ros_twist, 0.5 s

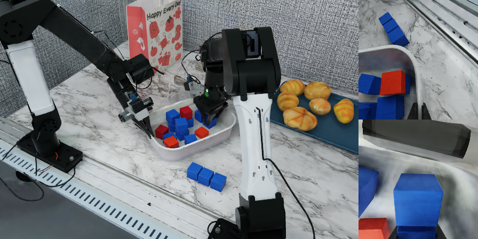R 342 -36 28, 2 5 -100, 94 -34 0, 30. L 158 64 64, -25 -74 -63, -83 50 -26, 6. Camera -366 -326 658, 67 38 -64, 49 -87 0

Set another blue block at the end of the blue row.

right_twist: {linear: {x: -0.008, y: -0.005, z: 0.115}, angular: {x: 0.01, y: 0.00, z: 0.01}}
right_gripper: {position: 0.015}
left_twist: {linear: {x: 0.000, y: 0.000, z: 0.000}, angular: {x: 0.00, y: 0.00, z: 0.00}}
left_gripper: {position: 0.001}
